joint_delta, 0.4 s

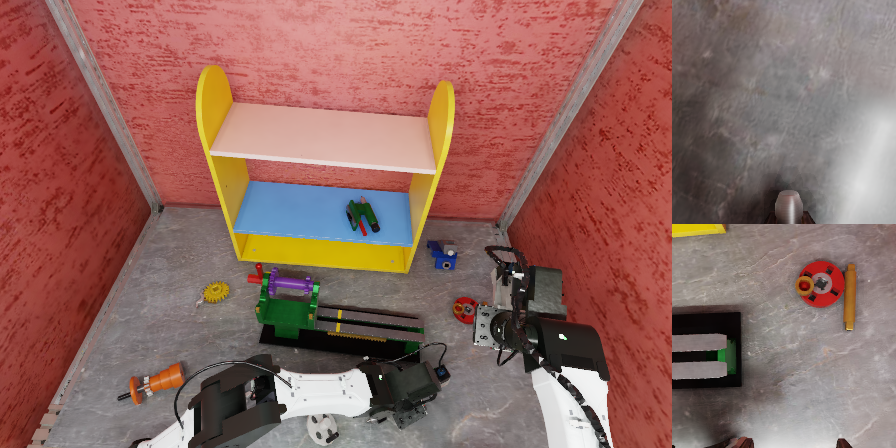R joints -7 62 71 -67 -1 0, 255 -331 255, 52 -6 -85, -11 -99 0, 39. L joints -72 133 97 -23 -4 -8, 177 -223 18, 21 -46 -86, -90 -44 2, 12. Camera -60 -33 882, 66 0 -75, 4 -100 3

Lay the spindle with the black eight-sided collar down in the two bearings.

R500500500500500500499 L502469531435509481488
